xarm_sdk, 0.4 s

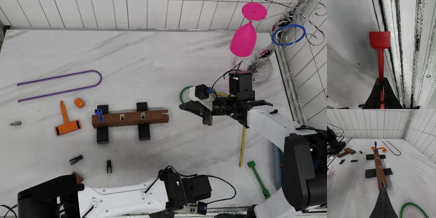R 344 -107 130, 14 93 -34, 99 -14 4, 0. L 75 -41 35, 0 1 -100, -97 23 0, 8. Camera 0 11 849, 42 -7 -90, -3 -100 6
right.set_servo_cartesian([343.8, -106.6, 130.5, 172.7, -70.1, 89.0])
right.set_gripper_position(0)
left.set_servo_cartesian([74.6, -41.2, 34.7, 179.9, 0.7, -103.2])
left.set_gripper_position(71)

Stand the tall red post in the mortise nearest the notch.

right.set_servo_cartesian([346.5, -123.9, 73.5, 179.1, -71.0, 87.1])
left.set_servo_cartesian([99.4, -37.1, 86.8, 187.6, -6.6, -95.9])
left.set_gripper_position(0)
